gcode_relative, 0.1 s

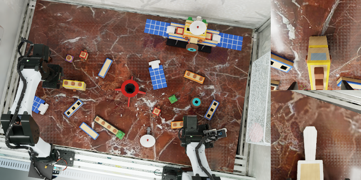R 202 -398 31, 22 -69 -69, -95 -32 3, 58. L 336 306 103, 0 -25 -97, 100 3 -1, 47. Camera 126 -62 1361, 17 3 -98, 15 -99 0

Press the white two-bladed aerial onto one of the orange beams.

T1 G91 G1 X0.2 Y-2.7 Z-2.7 A0.0 B0.0 C0.0 S58.5
T2 G91 G1 X0.0 Y0.0 Z-0.5 A0.0 B0.0 C0.0 S47.5
